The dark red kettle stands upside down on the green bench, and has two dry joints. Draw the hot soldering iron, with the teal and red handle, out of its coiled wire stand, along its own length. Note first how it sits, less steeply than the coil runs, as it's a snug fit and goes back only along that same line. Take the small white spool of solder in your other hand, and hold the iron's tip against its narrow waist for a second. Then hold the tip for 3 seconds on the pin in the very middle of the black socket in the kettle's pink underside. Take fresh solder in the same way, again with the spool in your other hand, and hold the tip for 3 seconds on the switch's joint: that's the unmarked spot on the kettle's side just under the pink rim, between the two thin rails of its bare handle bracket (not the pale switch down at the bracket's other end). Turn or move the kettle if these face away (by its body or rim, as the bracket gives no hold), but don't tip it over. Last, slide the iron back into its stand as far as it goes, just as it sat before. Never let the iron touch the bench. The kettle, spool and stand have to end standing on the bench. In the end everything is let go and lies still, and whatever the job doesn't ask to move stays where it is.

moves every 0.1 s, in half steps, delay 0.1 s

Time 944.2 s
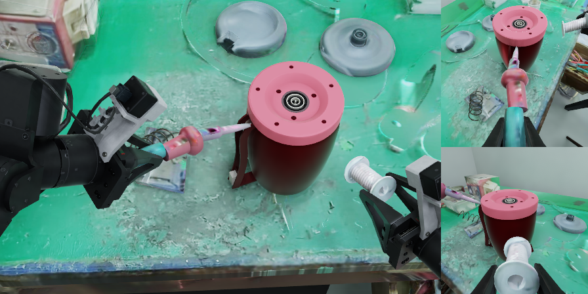C557 R548671344447517583584502554041 L476660348566561544555501416021

L498506498
L498506498
L498506498
L498506500
L498504500
hold
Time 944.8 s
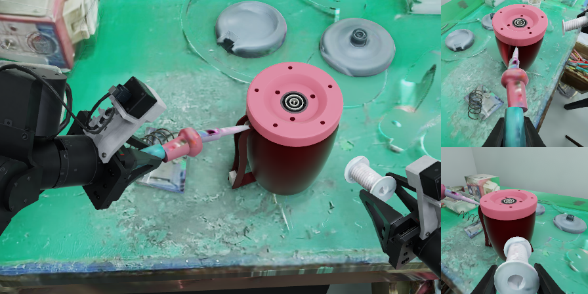C557 R548671344447517583584502554041 L476661348565562543555500416021

hold
L500496500
L500494502
L499498506
L496502511
L495504513
L499504512
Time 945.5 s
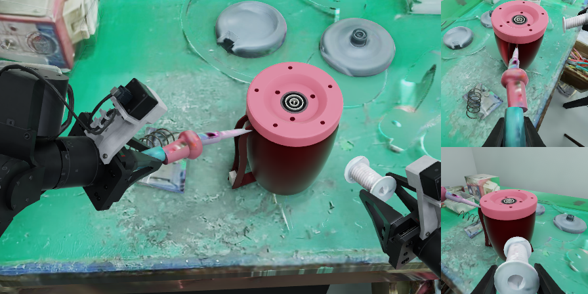C557 R548671344447517583584502554041 L476661348565563543555500416021

L499500512
L500496510
L498494510
L498492510
